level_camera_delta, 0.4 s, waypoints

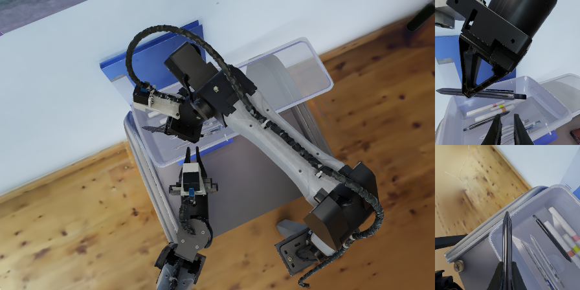R -104 687 156, -57 80 -17, 16 32 93, 9. L -54 697 106, -5 5 100, 100 2 5, 16. Camera 864, 0 98 17, 100 0 0

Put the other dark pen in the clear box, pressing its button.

R514585548526449505491 L383488482504474499529
